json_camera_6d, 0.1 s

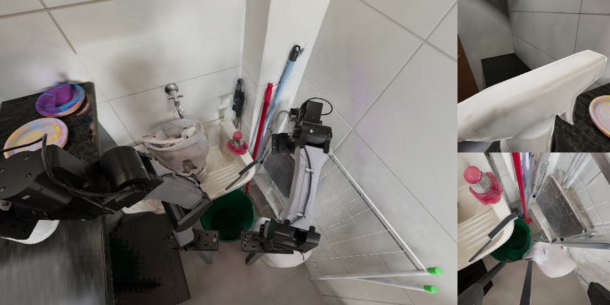R 210 -21 744, 1 8 100, 100 4 -2, 92. L -391 74 328, -100 2 9, 4 -82 57, 37. Camera 939, 0 -53 -85
{"right": {"position": [0.210, -0.021, 0.744], "rotation": [0.037, -0.996, 0.076, 0.999, 0.036, -0.017], "gripper": 0.092}, "left": {"position": [-0.391, 0.074, 0.328], "rotation": [-0.085, -0.574, -0.815, 0.037, -0.819, 0.573], "gripper": 0.037}}

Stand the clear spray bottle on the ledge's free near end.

{"right": {"position": [0.210, -0.021, 0.744], "rotation": [0.037, -0.996, 0.076, 0.999, 0.036, -0.017], "gripper": 0.092}, "left": {"position": [-0.383, 0.119, 0.316], "rotation": [-0.137, -0.524, -0.841, -0.177, -0.822, 0.541], "gripper": 0.026}}
